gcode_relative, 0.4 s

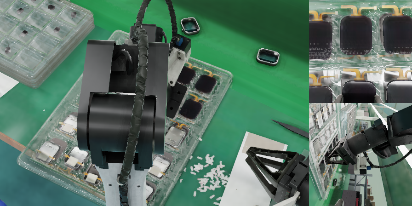R 254 81 122, 13 99 -4, -8 5 100, 23. L 348 295 24, 55 1 -83, 3 -100 1, 33. Camera -201 -10 864, 50 31 -81, 53 -85 0

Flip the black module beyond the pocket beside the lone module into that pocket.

T1 G91 G1 X0.0 Y0.0 Z0.0 A0.0 B0.0 C0.0 S24.1
T2 G91 G1 X6.7 Y3.6 Z35.0 A2.5 B-4.8 C-0.9 S23.0
